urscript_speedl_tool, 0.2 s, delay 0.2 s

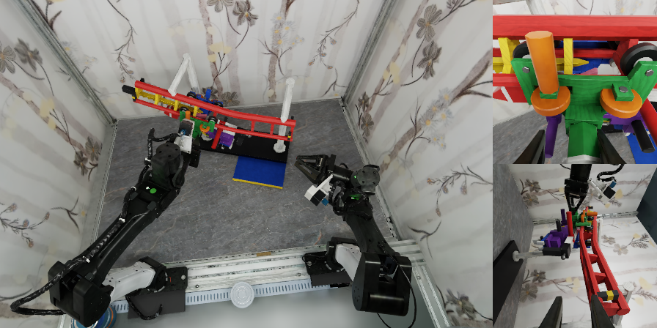R 148 666 395, -93 -8 35, 10 -99 3, 25. L -189 641 477, 13 24 96, 95 26 -20, 46. Camera 961, -2 86 51, 100 2 0

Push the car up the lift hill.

speedl(in_tool([0.000, 0.000, 0.000, 0.00, 0.00, 0.00]), a=5) # right
rq_move(190) # right
speedl(in_tool([0.000, -0.025, -0.002, 0.00, 0.00, 0.00]), a=5) # left
rq_move(134) # left
